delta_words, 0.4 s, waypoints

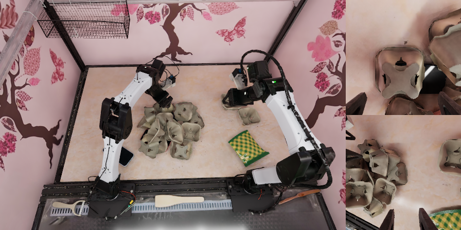R 240 683 454, -39 86 34, 92 33 23, 30. L -53 826 550, 23 97 10, 68 -8 -73, 92. Camera 917, 0 87 49, 100 0 0

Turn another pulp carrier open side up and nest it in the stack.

R left 31 up 42 near 34 tipaway 2 ccw 3 tipleft 8 close 2 L right 4 down 26 away 3 cw 1 tipleft 1 open 1
